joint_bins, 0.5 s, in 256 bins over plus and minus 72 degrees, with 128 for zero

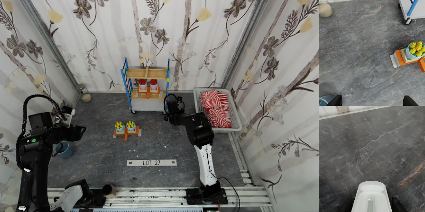R joints 18 130 79 11 30 23, 554 -209 19, 78 -27 -57, -33 -94 0, 42. L joints 21 55 63 -57 22 21, 262 337 251, 69 -14 -71, -18 -98 1, 70. Camera -123 -67 891, 63 0 -77, -1 -100 0

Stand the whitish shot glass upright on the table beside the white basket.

123 127 137 119 124 124 97 128 128 128 128 128 128 189
